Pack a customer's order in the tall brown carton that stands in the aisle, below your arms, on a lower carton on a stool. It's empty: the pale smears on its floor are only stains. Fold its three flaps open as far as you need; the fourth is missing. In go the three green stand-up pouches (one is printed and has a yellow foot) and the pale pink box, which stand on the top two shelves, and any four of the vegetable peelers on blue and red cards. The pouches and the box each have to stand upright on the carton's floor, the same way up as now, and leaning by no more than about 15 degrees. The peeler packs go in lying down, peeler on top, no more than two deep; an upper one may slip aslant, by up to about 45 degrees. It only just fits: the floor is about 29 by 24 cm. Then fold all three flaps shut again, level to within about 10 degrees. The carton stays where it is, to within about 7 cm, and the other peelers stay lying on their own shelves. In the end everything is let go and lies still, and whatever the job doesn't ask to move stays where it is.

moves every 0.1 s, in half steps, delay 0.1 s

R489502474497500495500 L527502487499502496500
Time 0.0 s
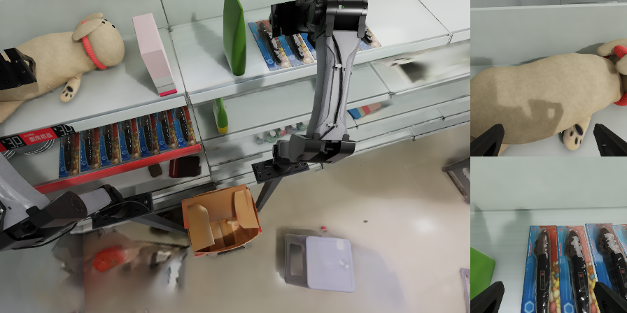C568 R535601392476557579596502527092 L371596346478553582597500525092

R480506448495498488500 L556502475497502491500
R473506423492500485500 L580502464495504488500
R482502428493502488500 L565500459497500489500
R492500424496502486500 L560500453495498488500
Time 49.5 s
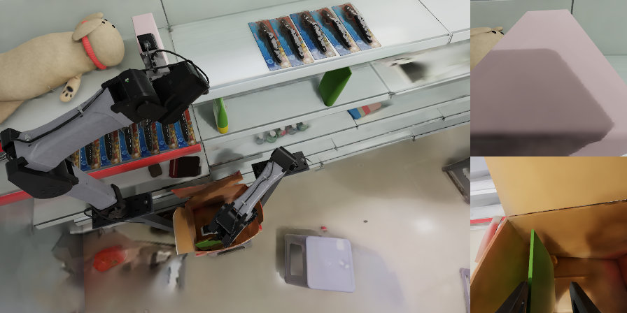C568 R469769263424559473474510596043 L451611358470531590595502531048

R482390511511502505500
R484410512511502505500
R488414511516504503500
R498418514521504500500
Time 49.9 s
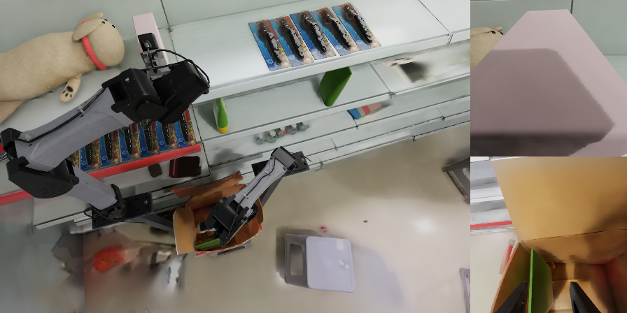C568 R467754264423558474474509596043 L451611358470531590595503531048

R504420516523504499500
R504424514519504499500 L500494500
R509442517518504497500 L501490498
R516458522518502495500 L501486498502500501490
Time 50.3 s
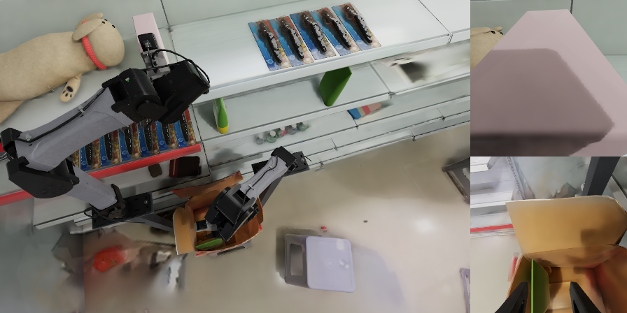C568 R466743265422558478477506597043 L451611358470531590595502531048

R517466520516502494500 L495484494
R514470515512502495500 L493484494
R512478510511502497500 L492484493
R510484507509500498500 L492478491505500504490
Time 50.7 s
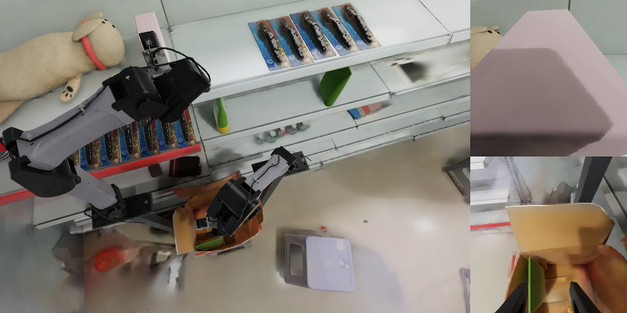C568 R468737267423561481479503598043 L452611358471533590595502530048

R508492507509500498500 L493472489508502502490
R508492507509500498500 L493468488510502503490
R505490504506500500500 L493462488510502503490
R505490504506500500500 L494458486512504502490
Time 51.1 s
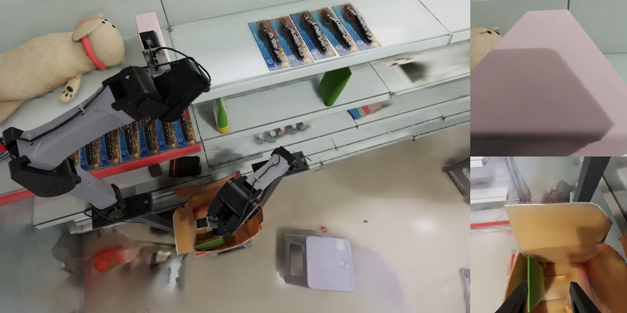C568 R469738268424562482479502598043 L452610358471533590595503530048

R504490501 L492458485512502502490
R502494501 L491462487513502500490
L489462488513500498490
L486462490513500498490
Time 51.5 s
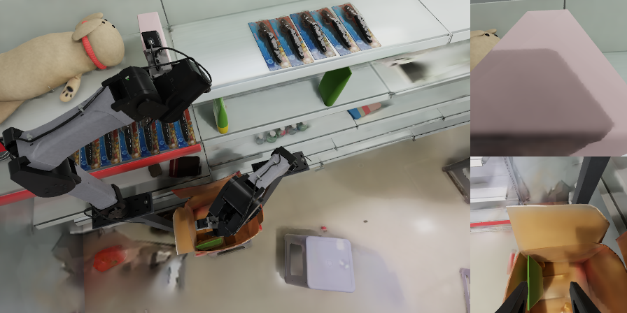C568 R469736268423562483479500598043 L453610358472533590596505528048

L486464490513498498490
L485464487512498495490
L485466489511498497490
L483470493511496497490
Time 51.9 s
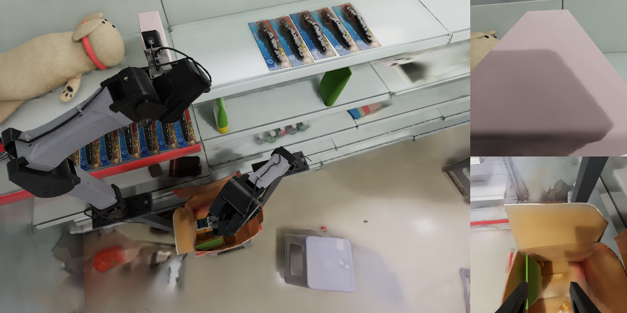C568 R469736268424562484479500598043 L453608357473531591596504527048

L487478496509496498490
L494490500
hold
L504504501
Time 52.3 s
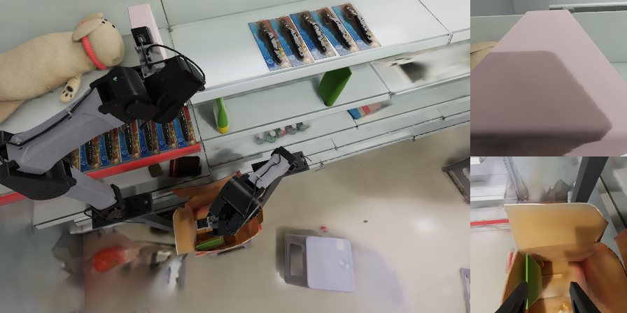C568 R469736268424562484479500598043 L451605356472528592596502529048

L504504501
L504506501
L504506501
L504506501
L504504501
L504504501
L504504501
L504504501
L504504501
L504504501
L504504501
L504504501
L504504501
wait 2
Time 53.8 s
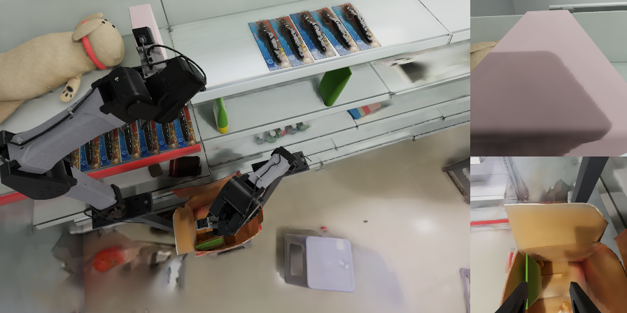C568 R469736268424562484479499598043 L451605357472528592596502529047

hold
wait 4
R512474508499504502500 L509494478496516499490
R524446516499506502500 L518486455495532496490
R523452515499508502500 L513486458495530496490
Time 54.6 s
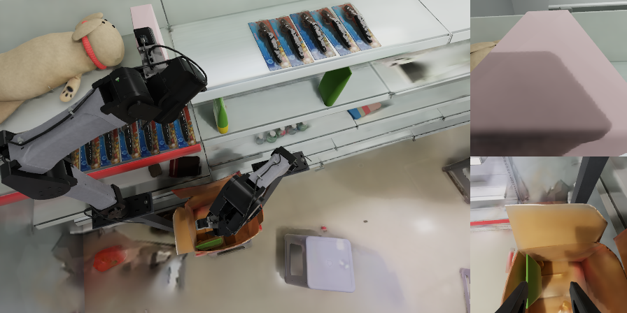C568 R471733268423562483478499598043 L454605355476529593597504524047

R525450522500512500508 L507480450496538493490
R532458533503516497508 L507478448497542491490
R531472535504514495500 L510490459495534494490
R533466537506516495500 L520488454498540493490
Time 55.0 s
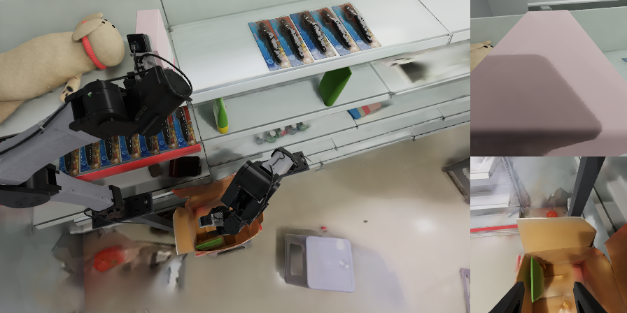C568 R474721269421558483480501598051 L454601346494531595600501506047

R534466540506518493500 L525492453498544493490
R532476539506514493500 L522500461497538495490
R534468540506516493508 L522492456498542491490
R538470547511518493508 L525490453499546489490
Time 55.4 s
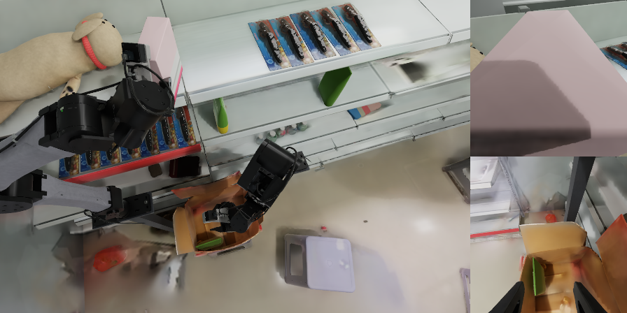C568 R477712271419557485484503599054 L456600340510531594599501489047

R535480544511516493500 L525498459498540491490
R534472546511516493500 L527496454499544489490
R541476556516518490500 L530498450500548487490
R539486551516516490500 L529500459499542489490
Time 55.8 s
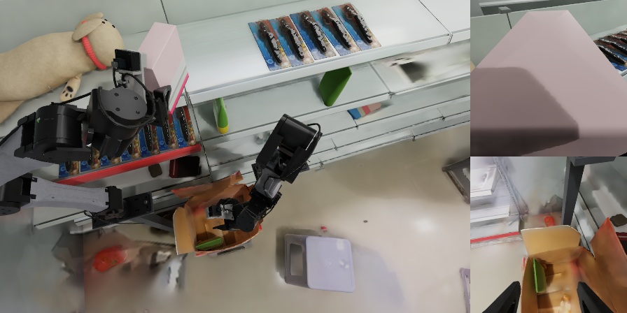C568 R482703273418556487487504599058 L458601333527533591596501471047

R539476551513516491508 L528500454500546487490
R542480561517518491508 L534500450502550486490
R534486552517516493500 L532504455502544488490
R536474553516518494500 L534504450502548486490
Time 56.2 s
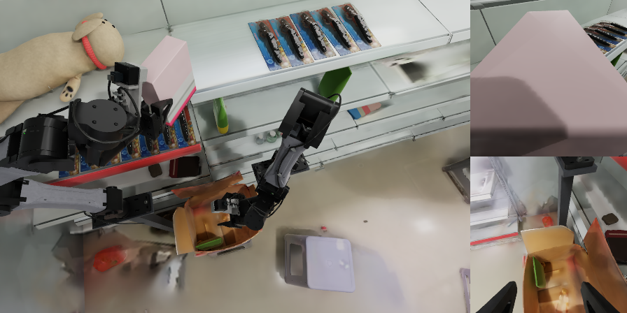C568 R487694276417555488491507599066 L459604327543534584589501454047

R538470555519520491500 L538508445501552484490
R528470544514518494500 L533508452500546485490
R525452541511518497508 L535516448500550487490
R531454551516520496508 L540526445500554487490
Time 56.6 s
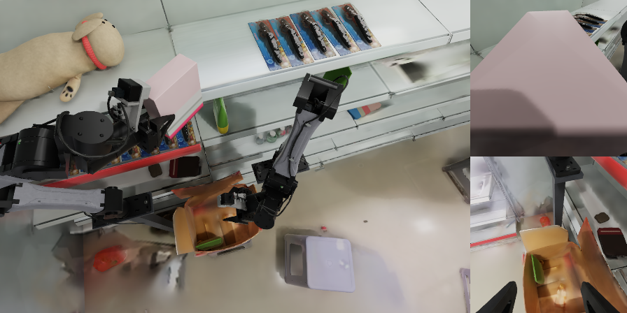C568 R491688280418557493495505600070 L461608321556535575580501440047

R527462544516516496500 L535522452500548487490
R525454543513518500500 L535528452499548489490
R527456550515520498500 L535530452502550488490
R526452545515518500500 L532534457502546488490
